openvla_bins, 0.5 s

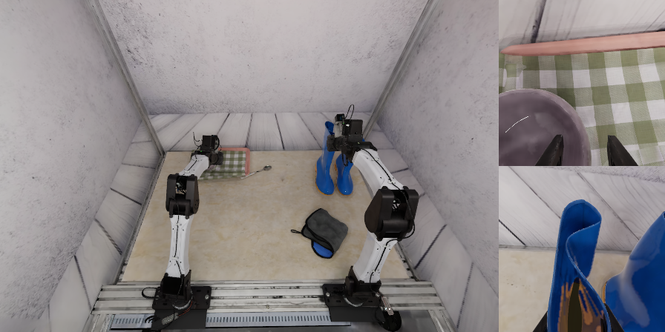R 382 -117 943, 7 -26 96, 99 -8 -9, 38. L -178 -42 1129, 6 -2 100, 100 8 -6, 35. Camera 886, 0 -67 -75

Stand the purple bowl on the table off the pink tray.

128 127 128 128 129 129 182 128 128 128 128 128 128 92
